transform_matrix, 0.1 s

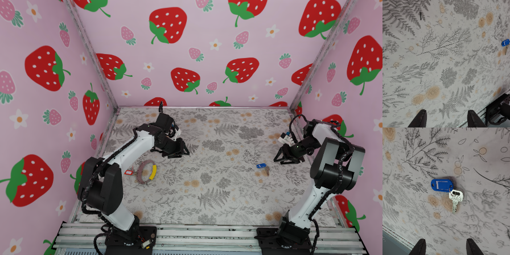R 305 -349 90, -3 50 -87, -1 -87 -50, 40. L 304 99 147, 11 -56 -82, -6 -83 56, 40. Camera -146 47 880, 64 2 -77, 2 -100 -1
right matrix: 1.000 -0.010 -0.029 0.305 0.006 -0.866 0.500 -0.349 -0.030 -0.500 -0.866 0.090; gripper: 0.040
left matrix: 0.992 -0.057 0.110 0.304 0.015 -0.825 -0.564 0.099 0.122 0.562 -0.818 0.147; gripper: 0.040

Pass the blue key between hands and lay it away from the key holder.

right matrix: 1.000 0.005 -0.003 0.305 0.006 -0.870 0.493 -0.349 -0.001 -0.493 -0.870 0.101
left gripper: 0.039
